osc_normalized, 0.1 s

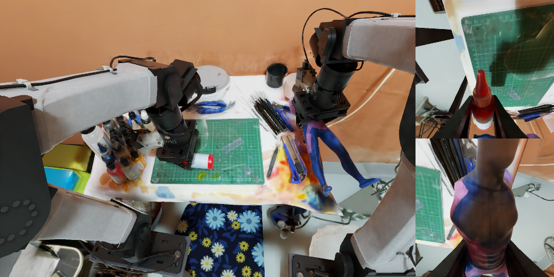R 338 -151 83, 7 3 -100, 33 -95 0, 55. L 197 134 81, -1 -12 -99, 100 0 -1, 34. Camera -79 -3 569, 57 17 -81, 17 -98 -9

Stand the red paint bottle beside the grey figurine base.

[0.000, 0.000, 0.000, 0.000, 0.000, 0.000, 0.35, 0.005, -0.001, 0.012, 0.000, 0.000, 0.000, 0.50]
